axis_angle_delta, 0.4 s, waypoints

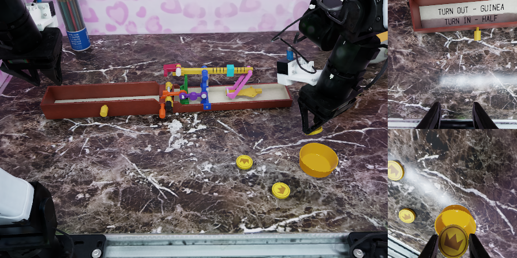R 220 -178 97, 3 12 -99, 60 -80 -7, 33. L 249 316 193, 20 0 -98, 0 -100 0, 37. Camera -219 45 540, 70 1 -72, 0 -100 -2

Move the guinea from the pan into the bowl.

right position: -2.0 -1.5 -1.5; rotation: -0.67 0.30 -0.68 9.1; gripper: 2.9
left position: 0.0 0.0 0.0; rotation: -0.09 -0.42 -0.90 0.1; gripper: 3.7
